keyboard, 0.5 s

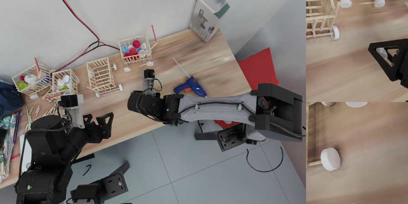R -61 679 181, -46 73 51, 88 46 14, 42. L -169 552 75, 30 70 65, 92 -39 -1, 82. Camera 760, 0 98 21, 100 0 0

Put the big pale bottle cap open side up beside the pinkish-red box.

R> d30 r13 w9 k10 e2 j9 x10 L> d59 f23 w16 i9 e6 l7 x5
